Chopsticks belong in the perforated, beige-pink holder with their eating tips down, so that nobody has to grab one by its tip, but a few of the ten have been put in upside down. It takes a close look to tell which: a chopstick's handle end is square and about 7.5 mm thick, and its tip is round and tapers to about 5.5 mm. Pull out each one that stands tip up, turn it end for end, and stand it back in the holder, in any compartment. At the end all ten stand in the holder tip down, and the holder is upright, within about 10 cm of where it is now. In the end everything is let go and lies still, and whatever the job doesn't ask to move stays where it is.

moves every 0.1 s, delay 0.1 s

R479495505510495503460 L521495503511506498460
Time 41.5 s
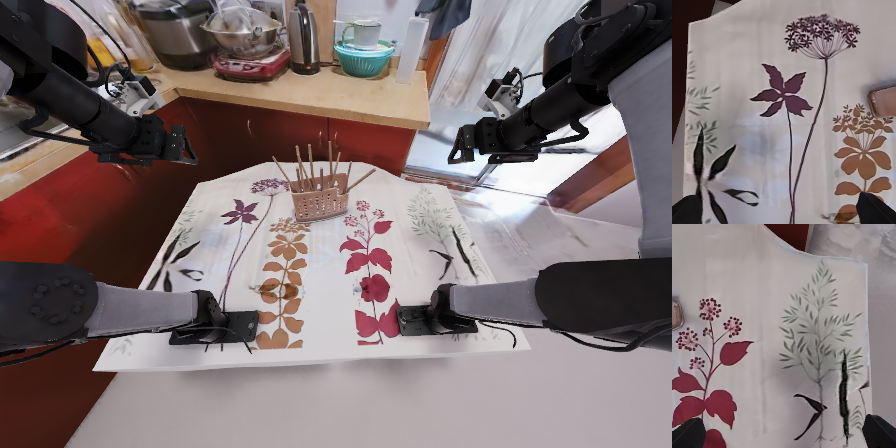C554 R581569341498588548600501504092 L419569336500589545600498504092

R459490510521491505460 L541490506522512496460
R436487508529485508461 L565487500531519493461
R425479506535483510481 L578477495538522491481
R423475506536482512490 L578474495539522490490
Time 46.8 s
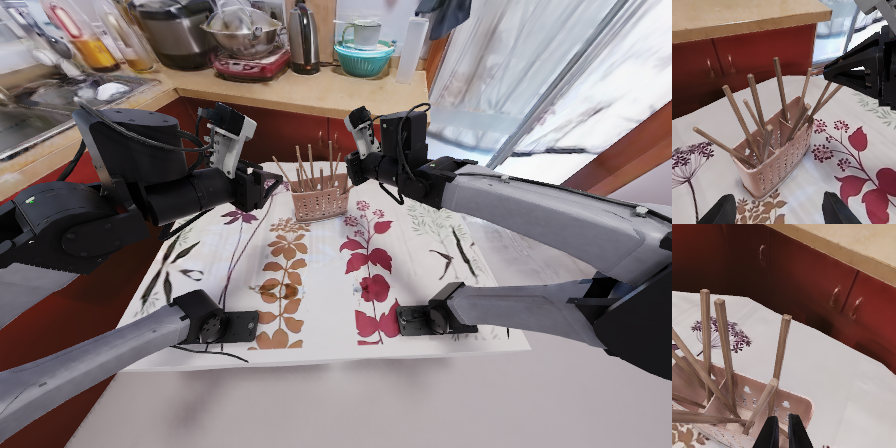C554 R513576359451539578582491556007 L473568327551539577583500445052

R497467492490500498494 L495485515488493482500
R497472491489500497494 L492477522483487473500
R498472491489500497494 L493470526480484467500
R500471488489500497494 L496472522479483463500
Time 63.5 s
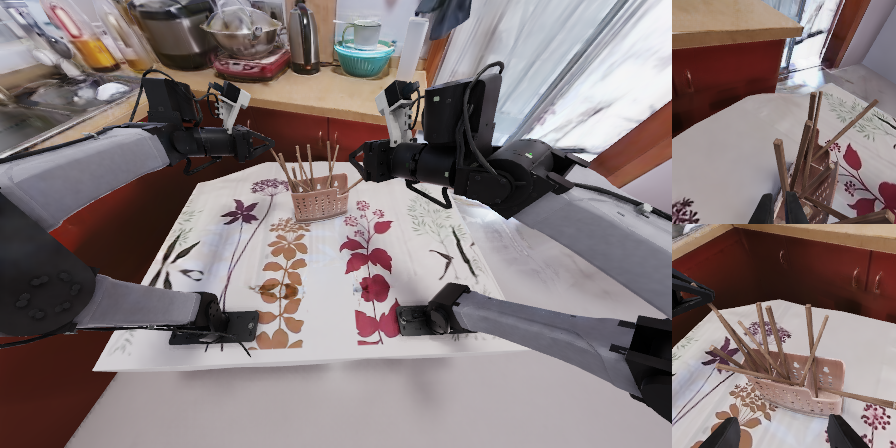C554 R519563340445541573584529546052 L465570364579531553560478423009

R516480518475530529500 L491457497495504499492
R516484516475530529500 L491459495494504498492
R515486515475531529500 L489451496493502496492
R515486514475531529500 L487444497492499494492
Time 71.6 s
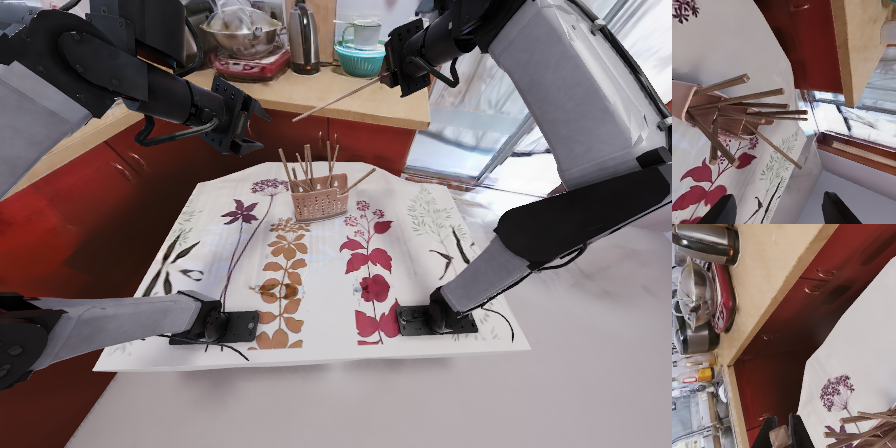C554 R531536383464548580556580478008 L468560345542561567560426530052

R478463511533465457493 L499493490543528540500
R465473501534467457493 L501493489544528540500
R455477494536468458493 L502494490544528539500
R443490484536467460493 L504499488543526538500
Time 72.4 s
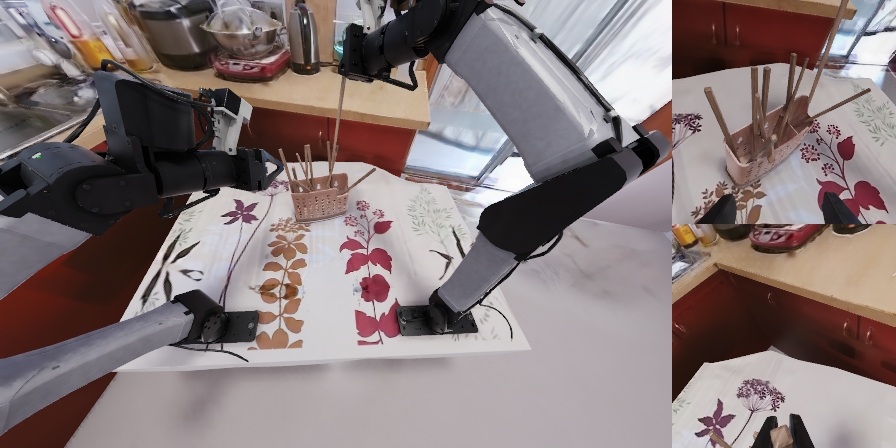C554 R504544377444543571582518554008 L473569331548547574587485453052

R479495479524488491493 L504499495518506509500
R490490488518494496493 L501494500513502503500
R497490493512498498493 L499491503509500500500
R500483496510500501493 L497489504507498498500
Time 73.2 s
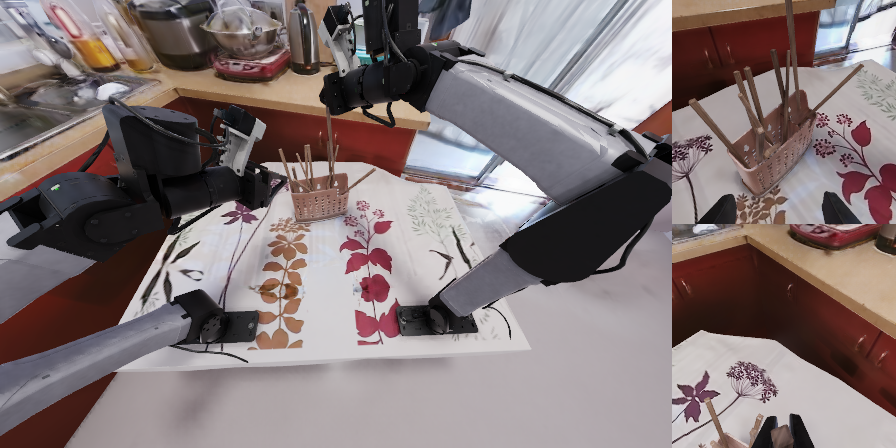C554 R497551373439539569575500566008 L475570329549542576584500446052

R503479496506501503493 L499495501503499498500
R503482496505501502493 L499497501
R501488497504501502493
R500495499
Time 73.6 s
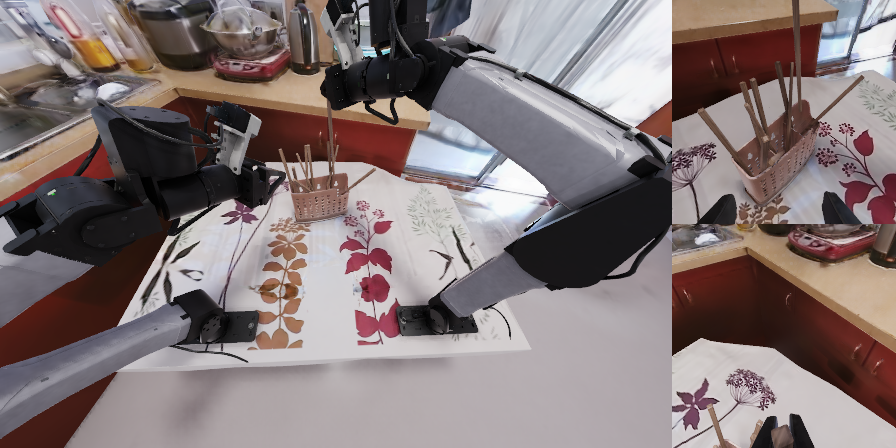C554 R498545371439533572576498565008 L474568330549539578585500447052

hold
R500504501
R500506501
R500505501
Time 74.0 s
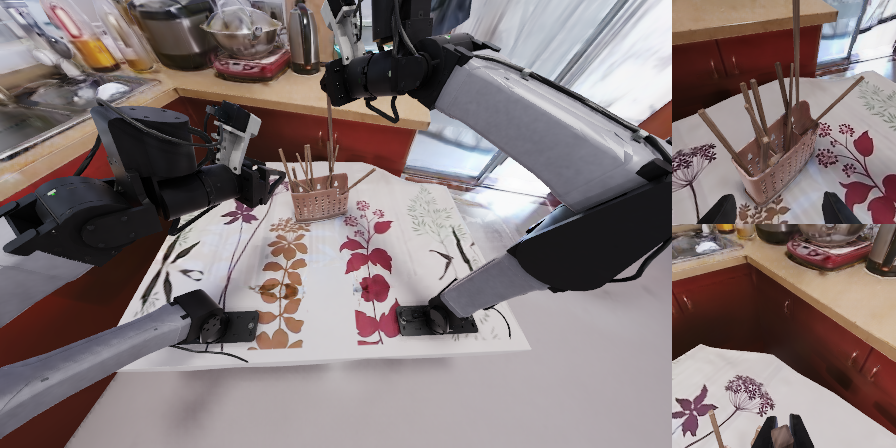C554 R498544371439533572576498565008 L474568330549539578585500447052

R500504501
R500502500
R500502501
R500502501
R500502500
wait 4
R500512500501500500493
R501522499503500501493
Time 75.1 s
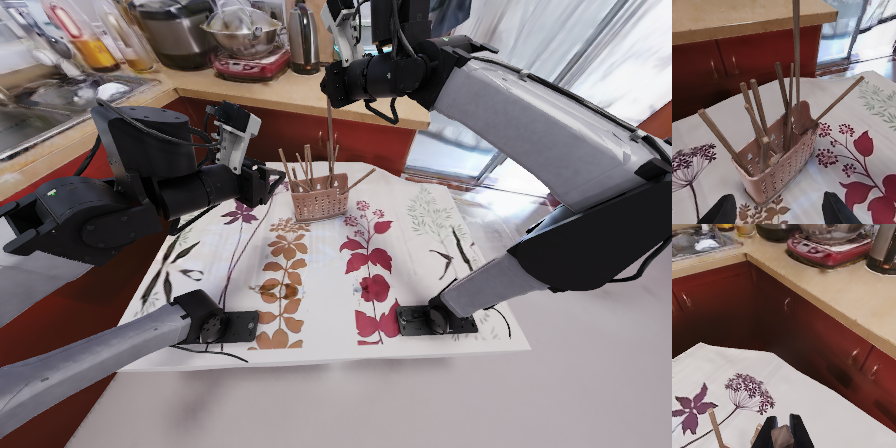C554 R498548371439534572576498565008 L474568330549539578585500447052

R502533498
R502529498505500502493
R502522499507500502493
R501518499508500503493
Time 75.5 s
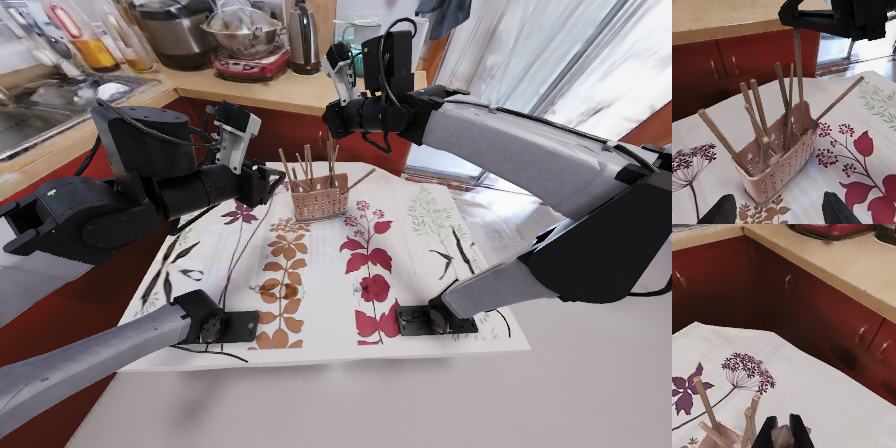C554 R499565370440539570576499565008 L474568330549539578585500447052

R501519500508500502493
R500521500508500502493
R500523499507500502493
R501525498506500501493
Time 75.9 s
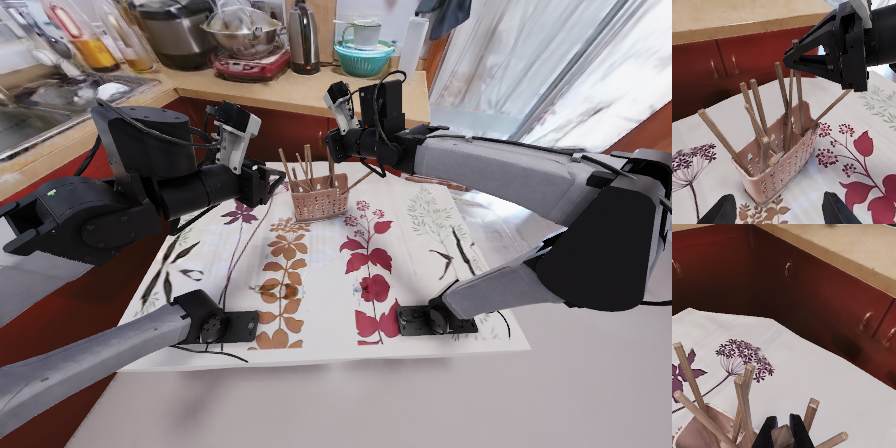C554 R500579369441539570576497565008 L474568330549539578585500447052

R501515499506500501493
R500506500505500501493
R499497501505500502493
R498493501504500501493
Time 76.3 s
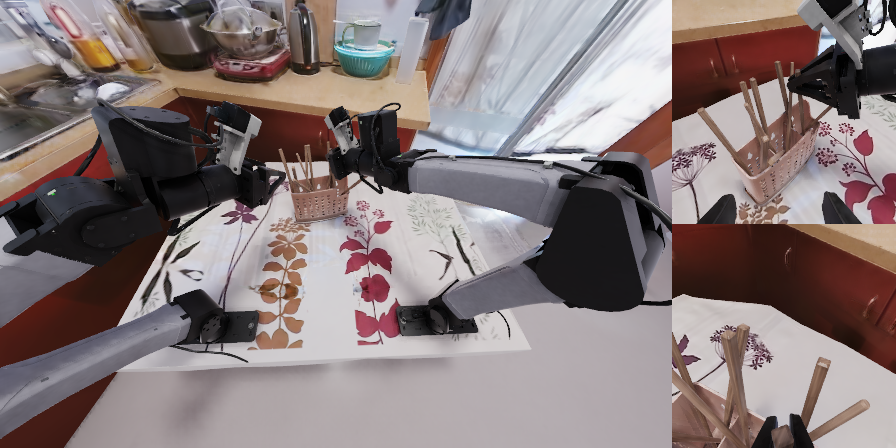C554 R500586368441539571576496565008 L474569330549539578584500447052

R498492501504500501493
R498492501503500501493
R498493501503500501493
R498494500
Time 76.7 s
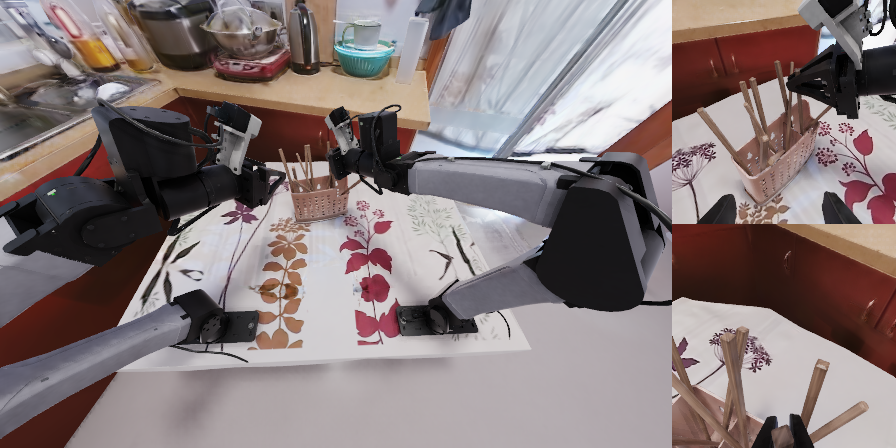C554 R500585368441537572576496565008 L474569330549539578584500446052

R499494500
R499496500
R500497500
R500497500
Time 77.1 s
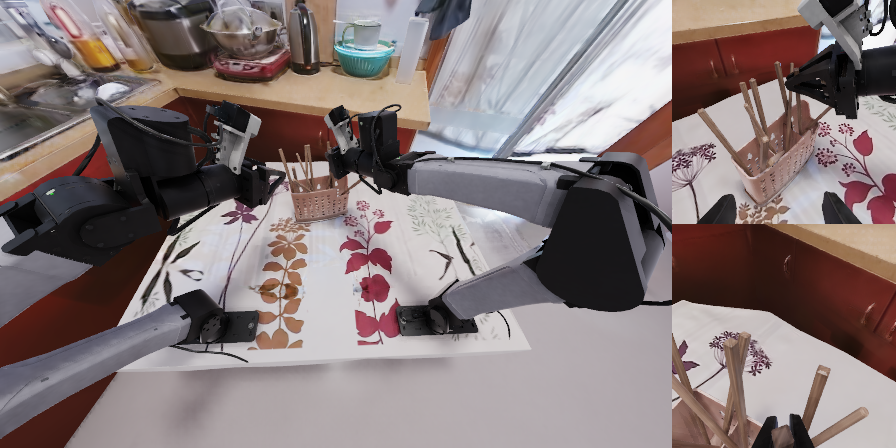C554 R500585368441536572576495565008 L474568330549539578584500446052

R500498500
R500498500
R500498500
R500498500
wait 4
R500499500500500500519
R500500500500500500519
R507498490498499498515
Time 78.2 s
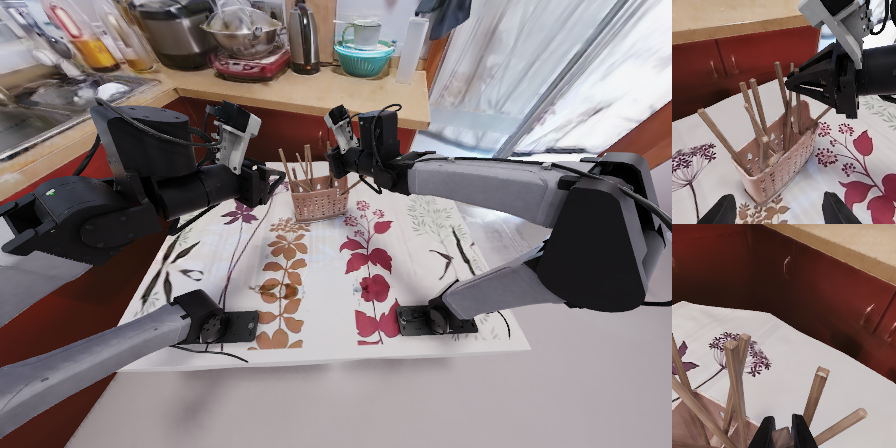C554 R500584368441536572576495565025 L474568330549539578584500446052

R513497480496498497500
R520488466495494495500
R523488456493491492500
R509489459491485488500
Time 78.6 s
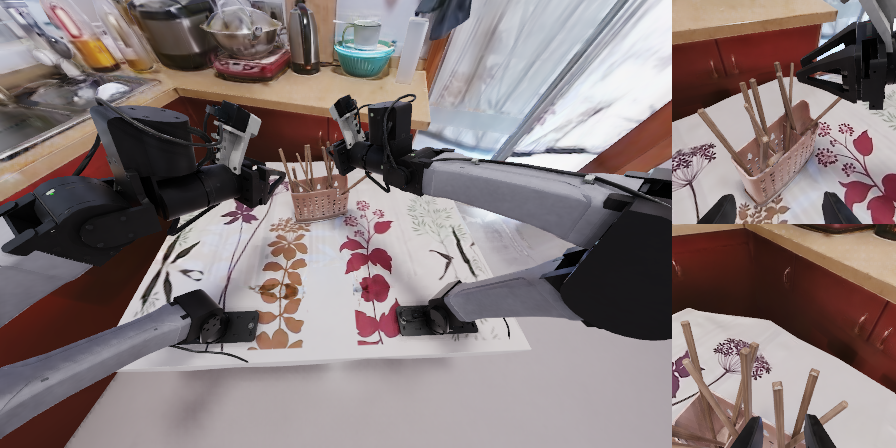C554 R504574361439532572574493566025 L474568330549539578584500446052

R494490464490480486500
R471490481491476486500
R456494490492474486500
R444516503492476487500
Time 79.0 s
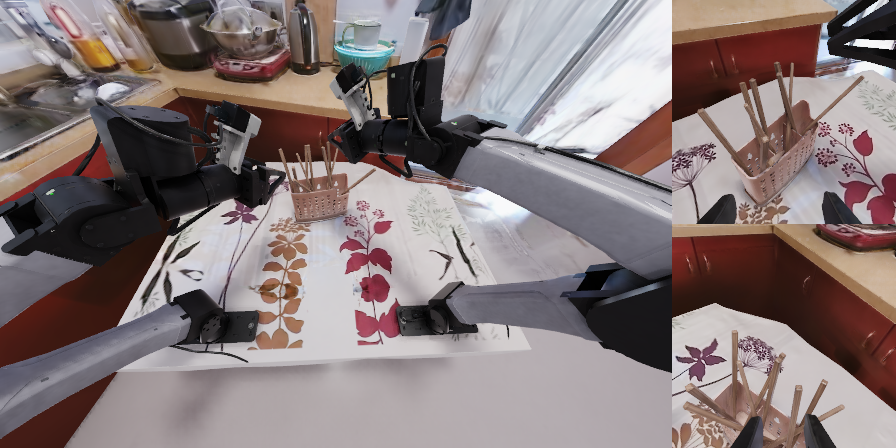C554 R497559356429536560559484579025 L474568330549539578584500446052

R441533510492479488500
R454554511491486491500
R465561511491490493500
R476555507493494496500
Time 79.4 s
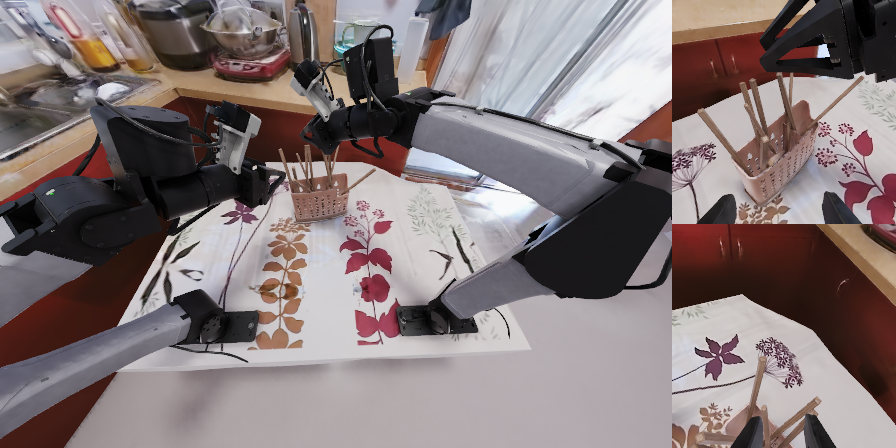C554 R484570361426546550548484586025 L474568330549539578584500446052

R481549506495495498500
R483546505495496498500
R484543506496496499500
R486540505495496498500
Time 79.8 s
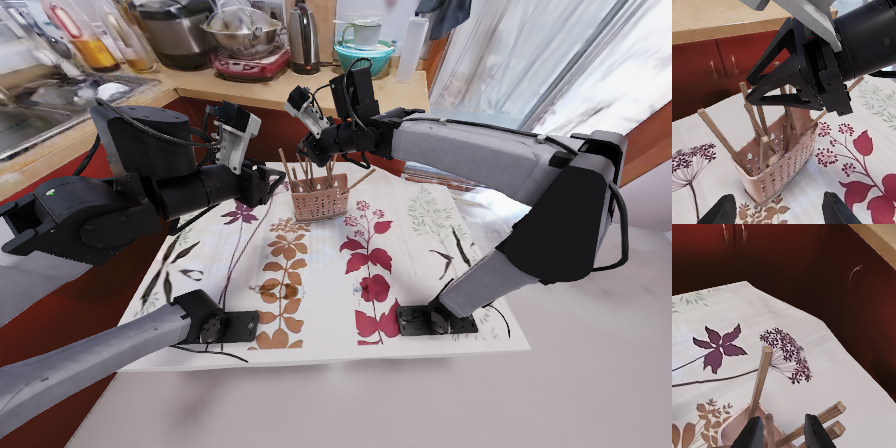C554 R481578363426547549547484587025 L474568330549539578584500446052

R488539503494496498500
R491532501494496498500
R492527498495496498500
R494525497495496498500
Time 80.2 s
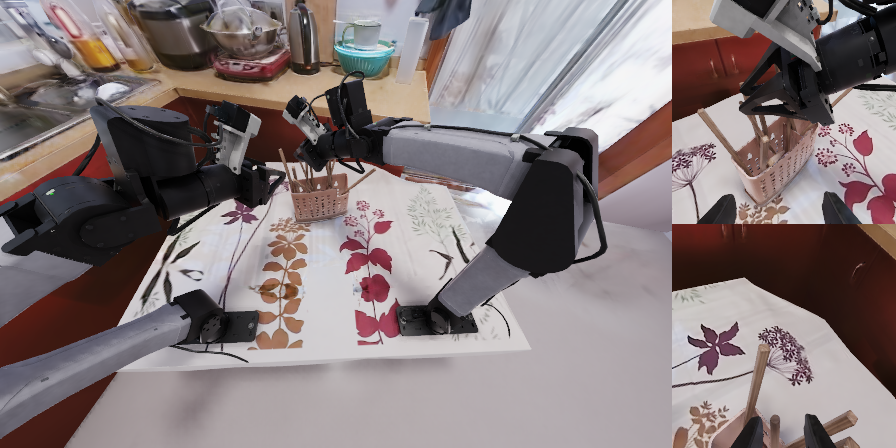C554 R480581364426546549547484587025 L474568330549539578584500446052

R494525497494497498500
R494526496494497498500
R494526496494497498500
R495524496494497498500
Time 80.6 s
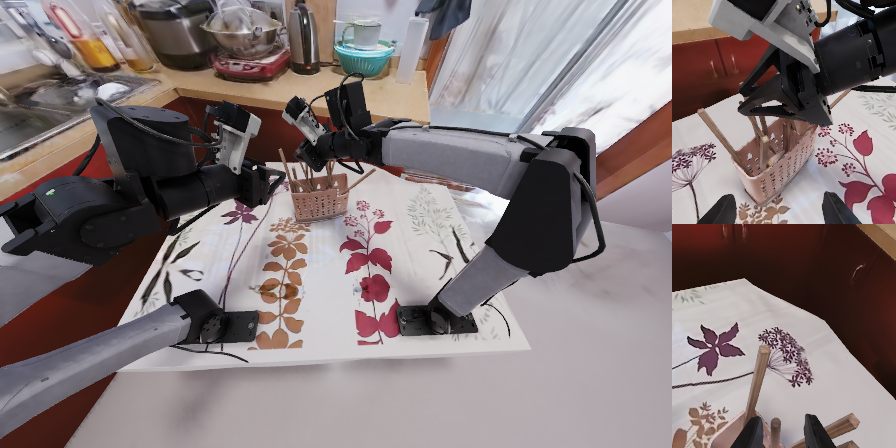C554 R479583364426547548546485587025 L474568330549539578584500446052

R497516497495498499500
R499505499
hold
hold
